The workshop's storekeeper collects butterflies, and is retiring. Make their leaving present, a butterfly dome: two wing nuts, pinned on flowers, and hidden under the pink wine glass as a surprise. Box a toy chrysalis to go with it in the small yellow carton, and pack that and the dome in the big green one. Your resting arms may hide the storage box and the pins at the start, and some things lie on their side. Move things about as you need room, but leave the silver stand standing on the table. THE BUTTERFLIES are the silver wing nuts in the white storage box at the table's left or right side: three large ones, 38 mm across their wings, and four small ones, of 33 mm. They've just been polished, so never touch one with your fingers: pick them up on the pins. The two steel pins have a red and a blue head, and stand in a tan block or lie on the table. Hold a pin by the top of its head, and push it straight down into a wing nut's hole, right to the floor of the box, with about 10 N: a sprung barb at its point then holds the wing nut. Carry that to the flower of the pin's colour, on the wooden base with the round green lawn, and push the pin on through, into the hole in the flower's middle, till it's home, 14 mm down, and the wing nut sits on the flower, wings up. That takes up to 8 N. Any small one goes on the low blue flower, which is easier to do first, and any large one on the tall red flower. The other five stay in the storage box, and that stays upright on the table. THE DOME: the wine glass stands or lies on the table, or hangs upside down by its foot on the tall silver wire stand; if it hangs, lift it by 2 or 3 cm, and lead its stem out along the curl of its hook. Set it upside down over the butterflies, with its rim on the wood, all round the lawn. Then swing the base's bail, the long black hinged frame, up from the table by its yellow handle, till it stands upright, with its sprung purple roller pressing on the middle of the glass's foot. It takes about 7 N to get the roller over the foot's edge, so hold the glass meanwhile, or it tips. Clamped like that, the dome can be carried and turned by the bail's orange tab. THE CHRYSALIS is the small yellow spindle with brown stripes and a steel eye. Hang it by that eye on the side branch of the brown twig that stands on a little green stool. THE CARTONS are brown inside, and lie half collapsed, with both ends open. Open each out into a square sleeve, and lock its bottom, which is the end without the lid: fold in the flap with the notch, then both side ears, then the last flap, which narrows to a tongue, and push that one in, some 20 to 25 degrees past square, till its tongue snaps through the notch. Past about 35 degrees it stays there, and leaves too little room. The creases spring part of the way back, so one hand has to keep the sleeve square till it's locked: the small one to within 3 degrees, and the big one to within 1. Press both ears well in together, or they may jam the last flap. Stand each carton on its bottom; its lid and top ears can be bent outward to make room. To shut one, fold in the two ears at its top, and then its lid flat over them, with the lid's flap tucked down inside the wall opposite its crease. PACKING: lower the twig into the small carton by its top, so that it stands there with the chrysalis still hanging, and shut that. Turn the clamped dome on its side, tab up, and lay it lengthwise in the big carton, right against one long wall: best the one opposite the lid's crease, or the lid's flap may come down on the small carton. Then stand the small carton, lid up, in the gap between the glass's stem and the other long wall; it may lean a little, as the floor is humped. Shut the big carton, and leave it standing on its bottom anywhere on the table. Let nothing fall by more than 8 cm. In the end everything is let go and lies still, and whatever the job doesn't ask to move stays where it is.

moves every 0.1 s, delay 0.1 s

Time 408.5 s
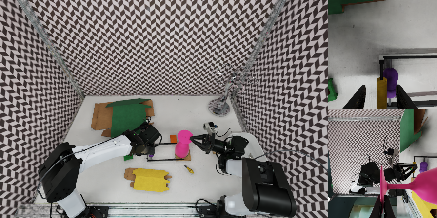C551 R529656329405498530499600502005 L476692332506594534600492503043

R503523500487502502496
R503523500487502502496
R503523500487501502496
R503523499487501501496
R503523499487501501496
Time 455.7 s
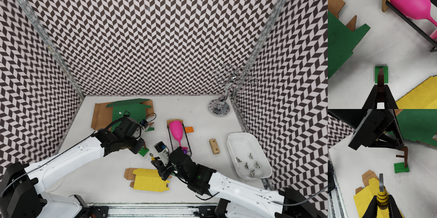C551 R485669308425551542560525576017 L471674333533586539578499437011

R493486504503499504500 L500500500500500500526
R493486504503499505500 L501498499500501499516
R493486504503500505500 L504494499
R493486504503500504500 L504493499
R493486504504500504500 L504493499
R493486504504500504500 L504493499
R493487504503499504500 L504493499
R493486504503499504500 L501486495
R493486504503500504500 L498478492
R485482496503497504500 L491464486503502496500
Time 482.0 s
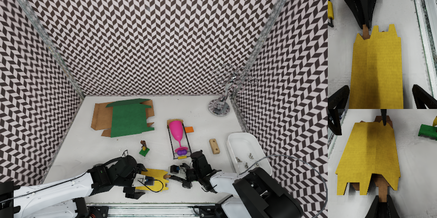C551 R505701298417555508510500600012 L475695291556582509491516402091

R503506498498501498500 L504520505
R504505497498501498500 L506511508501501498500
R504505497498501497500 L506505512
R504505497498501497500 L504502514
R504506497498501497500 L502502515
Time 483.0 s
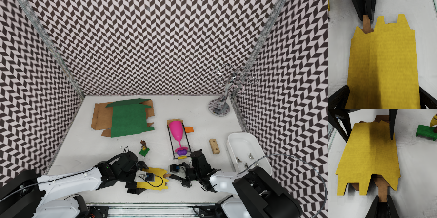C551 R505701299418556510511499599012 L477700296559581507490515402091

R504506491497499498500 L503487520
R504506490496498499500 L503489522499499503500
R504506489496498499500 L502491524496499505500
R504506488496497499500 L502493526491498508500
R503507486495497499500 L500495526488498510500
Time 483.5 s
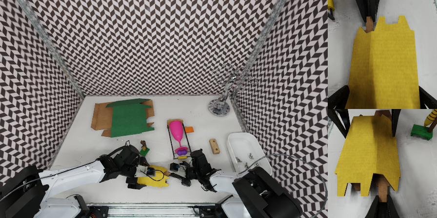C551 R505700301418556513514497599012 L477697301555584500489507401091

R503507484495496499500 L501495521492498508500
R503507484495496499500 L501496512497499505495
R503507483495496499500 L500497505501499502495
R503507483495496499500 L500498503501499502490
R503507483495496499500 L500498503502499501490
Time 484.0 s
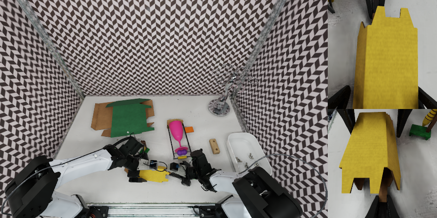C551 R506700302418556514514497599012 L477696303550586492489498401086

R503507483495496499500 L500498502502499501490
R503507483495496499500 L500497503503498501490
R503507484495496499500 L499498501503498501490
R502506485495496499500 L498500500502498502490
R502505489496497499500 L497502498501498502490
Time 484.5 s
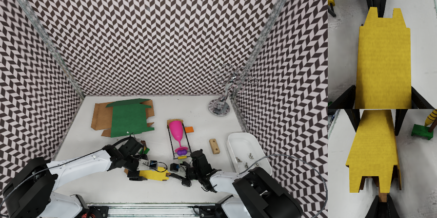C551 R505701300418556511513498599012 L478695302551586494488500401069

R502505491497498499500 L496503497500498503490
R502505494 L496504497500498503490
R503505495 L496504497500499503490
R503505496 L496504498500499503495
R503505496 L496504499500499503495
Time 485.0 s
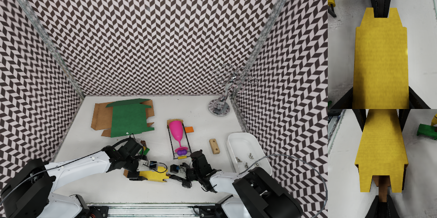C551 R505701299417556509511500599012 L478695302551586494489500401064

R503505496 L496504499500499503495
R503505497 L496504499500499503505
R503505497 L496504499
R503505497 L496504499
R503505497 L496504499
R503505497 L496504499
R503504497 L497504499
R503504497 L497503499
R503504497 L497503499
R503504497 L497503499
R503504497 L497503499
R503504497 L497503499
R503504497 L497503499
R501501500499500500500 L497503499
R500499502500500501500 L497502499
R500499502500500501518 L497502499
R500499502500500501518 L497502499
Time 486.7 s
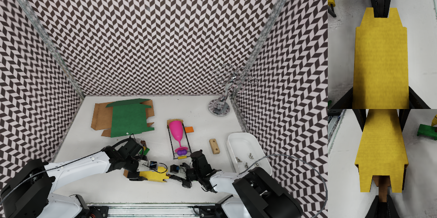C551 R505701298417555508510500600016 L478695302551586495490500401064

R500499503500501500513 L497502499
R501500505 L497502499
R501500505 L497502500
R501499506 L497502500
R501499505 L497502500
R501499505 L498502500
R507493505 L498502500
R513487506501503499500 L498502500
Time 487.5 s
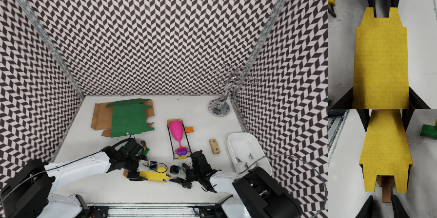C551 R505701297417555506508501600029 L478695302551586495490500401064

R518471508501503500500 L498502500
R519456511502502501500 L498502500
R512440516503500501500 L498490500
R507433517 L498479500
R503432515 L499457501
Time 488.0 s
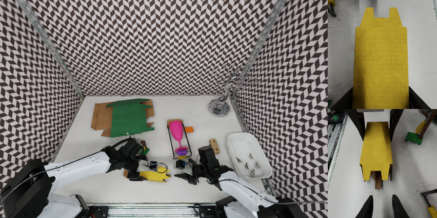C551 R512685302418556511512497599029 L477694302548587495490500400064

R502433515497499500500 L502437501
R500432515497500500496 L507421501501501495500
R498431517 L507417499501501493500
R494432518498500500500 L489428487495505492500
R491433520 L472438478489508492500
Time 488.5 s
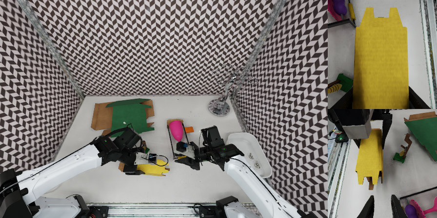C551 R511662309418557509510499599026 L476674304546589498491503400064

R487434521499501499500 L458444478485508487500
R484434522 L454443482484506481500
R479437523499503498495 L457445494488502471500
R477440526499504498495 L462446504491498464500
R469446525499505497493 L474454522498498457500
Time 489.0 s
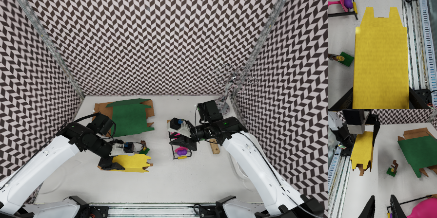C551 R504636318418557506507499600023 L455658304555583488496488401064

R463450525499506497495 L487459538505500452500
R454462519499507497500 L506472545510505453500
R448471515499508497500 L517480548514508456500
R452486506499509497500 L522480539517508464500
R457494501501510498500 L521477534517506469500
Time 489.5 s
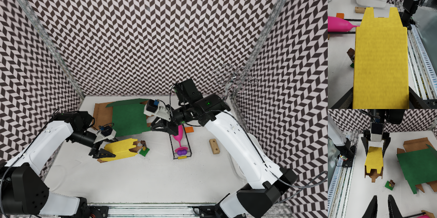C551 R482622322421561501503502600017 L448657318584552484492484402064

R470497502502510500500 L516474524516502477500
R477494506505510502500 L512474518513500482500
R487492513505510503500 L509476513510498485500
R492489515505509504500 L508477511508498487500
R495484516506507505500 L507478511507498488500
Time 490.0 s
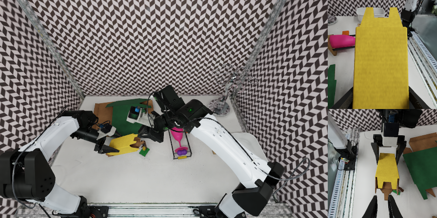C551 R474626317425566503507505600017 L451656322589544485487493401064

R495484515506506506500 L507479510506498489500
R496484514506505505500 L507479510506498489500
R496484513506505505500 L507479510505498489500
R496484513506505505500 L507479510505498489500
R496484513506505505500 L507480510505498489500
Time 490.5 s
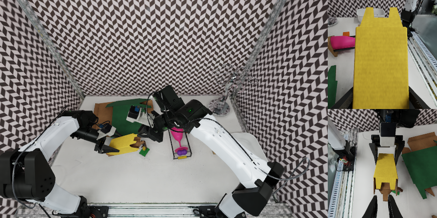C551 R474626318425566504508504600017 L451656322589544485486494401064

R496484513506505505500 L507480510505497489500
R496483512506505505500 L507480510505497489500
R496484512506505506500 L507480510505497489500
R496484511505504505500 L506480510505498489500
R497485509505503505500 L506480509504498489500
R497485508505503505500 L506481508504498490500
R497485508505503505500 L506483507503498491500
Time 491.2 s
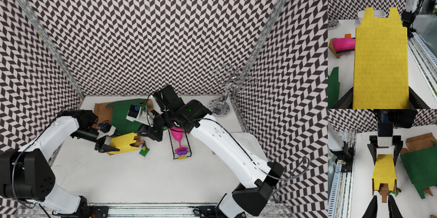C551 R474626319424565505510503599017 L451655322589543486487497401064

R497485508505503505500 L505483507502498491500
R498486508504503504500 L505484507502498491500
R498486508504503504500 L505484507503498491500
R498487507504503504500 L505484507502498491500
R498487506504502504500 L505484507502498491500
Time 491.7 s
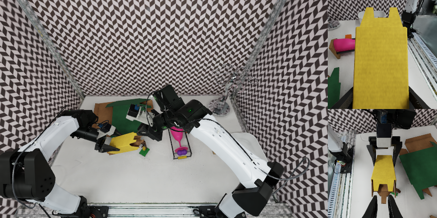C551 R474625320424564506511503599017 L451654322590542487487497401064

R499487506504502504500 L505484507502498491500
R499488505504502503500 L505484507502498491500
R499488505504502503500 L505484507502498491500
R499488505504502503500 L504486506502498492500
R499488505504502503500 L503490504501498494500
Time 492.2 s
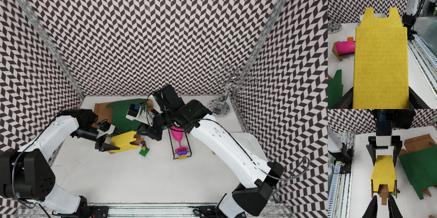C551 R474625320424564507511503599017 L452652324591539488487499401064

R499482507505502505500 L502494502500499496500
R498477508507503506500 L501496501
R498477508507503506500 L501496501
R499478508506503506500 L501497501
R499481505505502505500 L501497501
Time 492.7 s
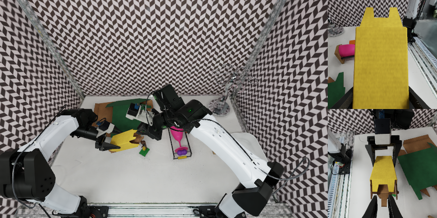C551 R473625321423564508512501599017 L452651324592537488488500401064

R500485503504501504500 L501497501
R500488502503501503500 L501497501
R500490501502501503500 L501497501
R500490502502501503500 L501497501
R500490502502501503500 L501497501
R500490502502501503500 L501497501
R500490502502501503500 L500498501
R500490501502501503500
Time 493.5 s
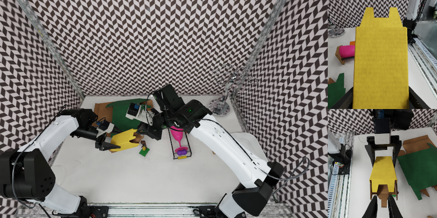C551 R473625321423564508512501599017 L452651324593536489488500401064

R500490501502501503500
R500490501502500502500
R501491501502500502500
R501491501502500502500
R501491501502500502500
R500491501502500502500
R500491501502500502500
R500491500502500502500
R501492501
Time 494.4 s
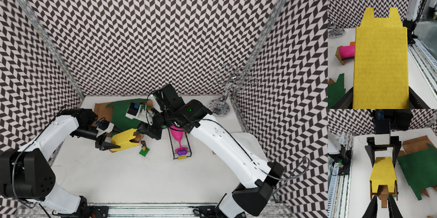C551 R473624321423563509512501599017 L452650324593536489488500401064

R501492501
R501492501
R500492500
R500492500
R500492500
R501492500
R501492501
R500493500
R500493500
R500494500
R501494500
R492501501
R483508502
R476514504501500502500
R472523505
R479522508
R486518509
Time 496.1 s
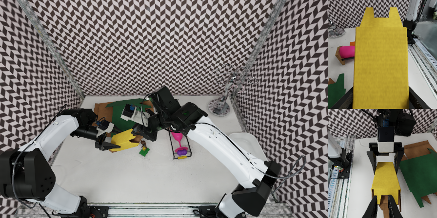C551 R467626320421561508510500599017 L452650324593536489488500401064

R497519509
R504522507
R509527505
R512521503
R506515502502501502500
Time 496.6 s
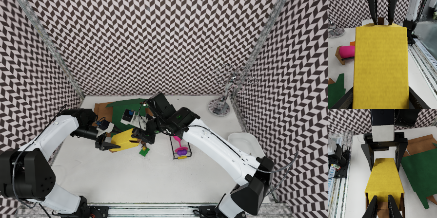C551 R467634321422563508512502599017 L452651324593536489488499401064

R497517500502499502500
R493512500502499502500
R495508501
R503500501
R510496500
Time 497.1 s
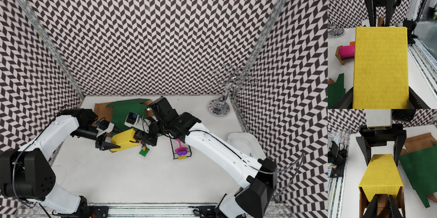C551 R468638322422561510513501599017 L452651324593536489488499401064

R516493499
R520490496
R522491494
R522493494
R516498494
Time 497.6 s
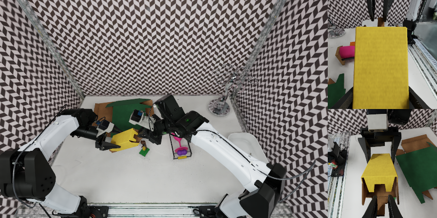C551 R474633322421560512514500599017 L452651324593535489488499401064

R509501494499498498500
R504503494499497499522
R503503495499498499522
R502502496500498499512
R502501496
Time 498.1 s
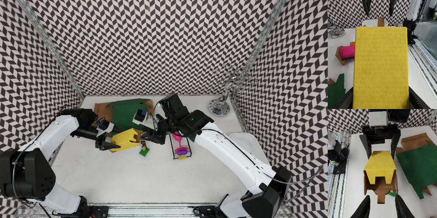C551 R476633322421561511514501599038 L452651324593535489488499401064

R502501497
R502501497
R502500498500498500523
R501500498500498500523
R501500497500498500513
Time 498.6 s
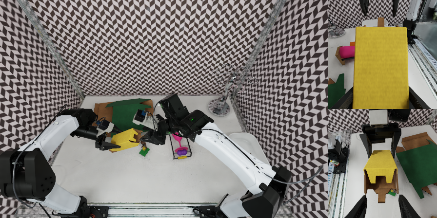C551 R476634321422561510514501599060 L452651324593535489488499401064

R501500498
R501500498
R501500498
R501500498501499500523
R501500498500499500523
R501500498500499500512
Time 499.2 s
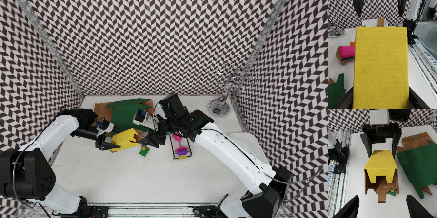C551 R476634321422561510513501599077 L452651324593535489488499401064

R501500498
R501500498
R501500498
R496504498
R493507498
R491510498
R491510499
R490510500
R490509503
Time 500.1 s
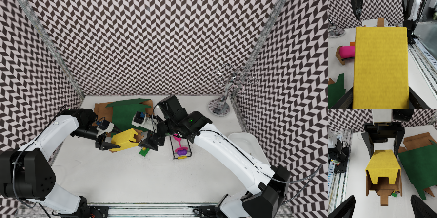C551 R475635320421561509512501599083 L452651324593535489488499401064

R490511504
R490514505
R490516505
R491516506
R493515506
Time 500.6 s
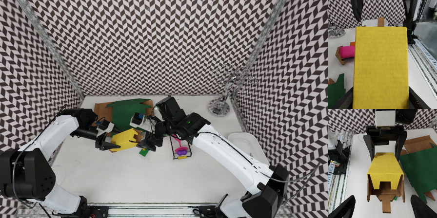C551 R473635320420559509511500599083 L452650324593535489488499401064

R494513506
R495513505
R495513505
R496513505
R496513505
R496513505
R496513505
R496513505
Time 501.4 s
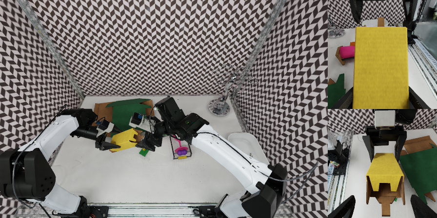C551 R473636320420559509511499599083 L452650324593535489488499401064

R496512504
R498508503
R499502501
hold
hold
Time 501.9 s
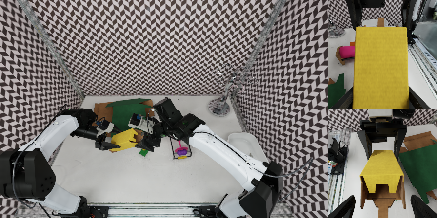C551 R472639321422561510513501599083 L452650324593536489488499401064

R500499500501499501495
R499499500501499501495
R500499500500499500490
R500499500500499500490
R500498500500499500491
hold
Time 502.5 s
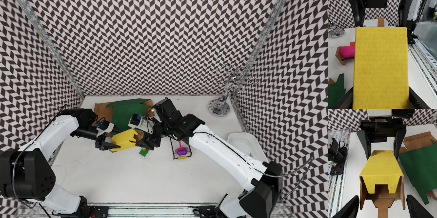C551 R472639322422561510513501599068 L452651324593536489488499401064

hold
R500498499
R500498499
R500498499
R500498499501499501495
R500498499500499501495
R500498499500499501490
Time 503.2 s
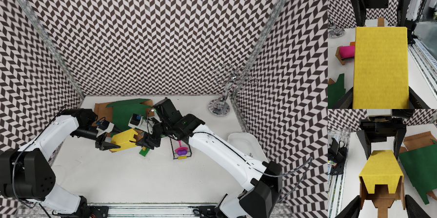C551 R472639321422561509513501599063 L452650324593536489488499401064

R500498500501500501490
R500498500501500500490
R500498500501500500495
R500498500
R500498500
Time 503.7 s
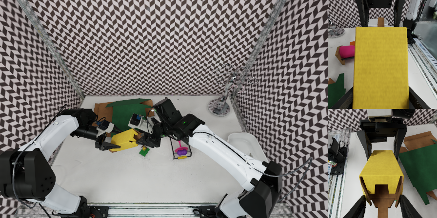C551 R472639321422561509513501599051 L452651324593536489488500401064

R500498500
R500498500
R500498500501500501495
R500498500501500501495
R500498500500499501490
R500498500500499501490
R500498499500499501490
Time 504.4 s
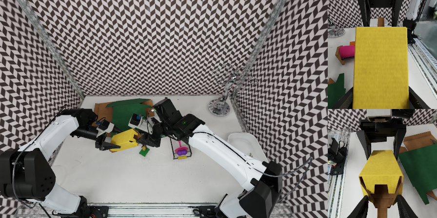C551 R472639322422561510513501599039 L452651324593536489488500401064

R500498499500499501495
R500498499
R500498500
R500498500
R500498500
R496502500
R491506501
R492506501
R492505501
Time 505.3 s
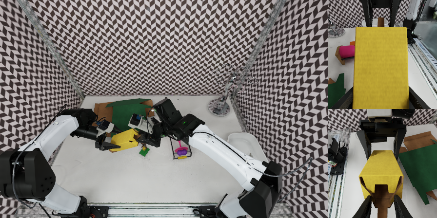C551 R471639322421561510513501599034 L452651324593536489488500401064

R504496500501500507500
R516487500502500514500
R525478498502500520500
R530465497503500524500
R522465495505499528495
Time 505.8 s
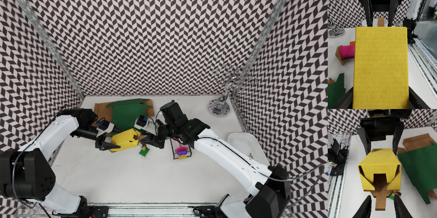C551 R476640322417554511514501599034 L452651324593536489488500401064

R515475493505497529495
R509490493504497529490
R507495497504497530490
R506493498506497530490
R506485499508498529490
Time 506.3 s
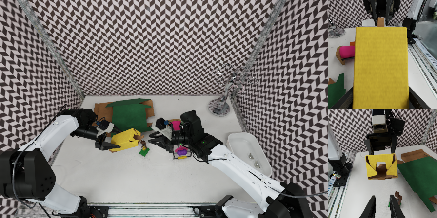C551 R483641320405527513515505599020 L452651324593536489488500401064

R505478498510498526490
R503476499509498519494
R504482499507499516494
R505489499505499515495
R507498499502500514495
